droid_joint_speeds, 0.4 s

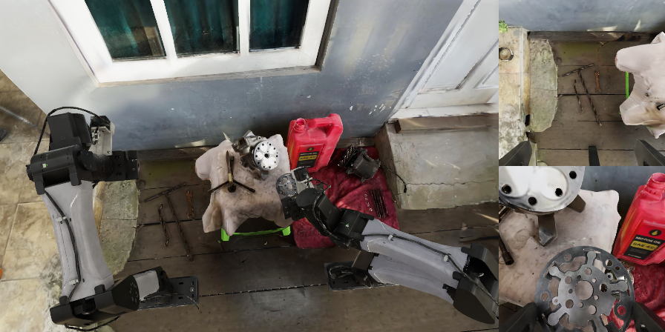R joints 50 55 30 -15 25 22, 235 -119 46, 76 26 -60, 30 -95 -3, 85. L joints 11 76 98 -84 6 10, 274 341 221, 47 1 -88, 0 -100 -1, 92. Camera -94 26 862, 47 -2 -88, -9 -100 -2

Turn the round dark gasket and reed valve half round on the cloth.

[-0.51, -0.06, -0.06, 0.08, -0.83, -0.72, 0.14, 0.00, 0.00, 0.00, 0.00, 0.00, 0.00, 0.00]
